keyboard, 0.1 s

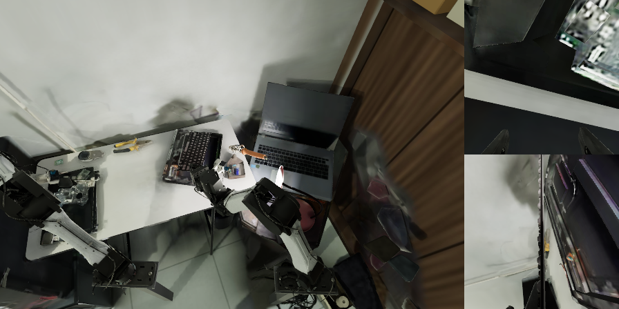R -148 854 534, -56 22 80, 8 97 -21, 4. L -750 885 420, -17 98 4, 51 12 -85, 68. Camera 948, 1 82 57, 100 -1 0

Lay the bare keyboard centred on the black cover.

R> f2 k1 x4
